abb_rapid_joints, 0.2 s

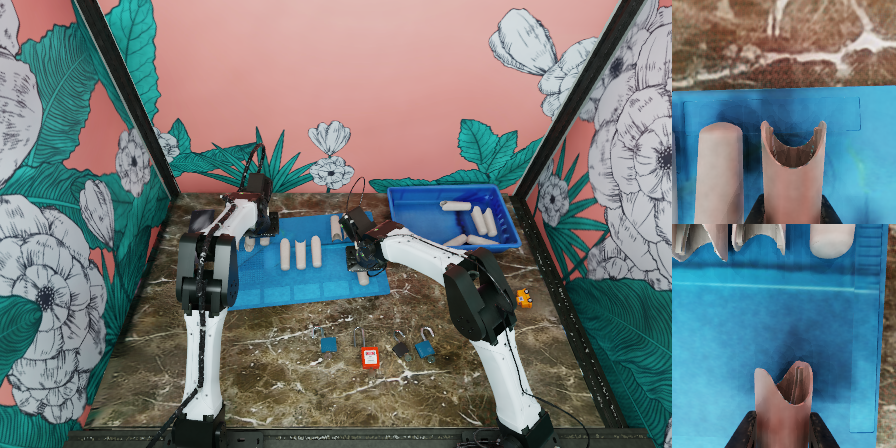R joints 36 132 104 -41 10 29, 442 -18 38, 38 6 -92, 11 -99 -3, 30. L joints -6 138 112 -41 -4 -10, 556 262 33, 39 3 -92, 9 -100 1, 27. Camera -119 64 891, 64 -1 -77, -1 -100 1
T_ROB_R: MoveAbsJ [36.1,132.4,104.3,-41.3,10.3,28.5], vmax, fine, tool0;
T_ROB_R: g_MoveTo 29.5;
T_ROB_L: MoveAbsJ [-5.8,137.8,112.2,-41.4,-3.7,-9.8], vmax, fine, tool0;
T_ROB_L: g_MoveTo 27.4;

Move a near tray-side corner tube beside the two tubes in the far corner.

T_ROB_R: MoveAbsJ [36.0,134.0,104.7,-41.4,10.7,28.3], vmax, fine, tool0;
T_ROB_R: g_MoveTo 11.5;
T_ROB_L: MoveAbsJ [-5.8,140.2,112.3,-41.2,-3.8,-9.8], vmax, fine, tool0;
T_ROB_L: g_MoveTo 11.0;
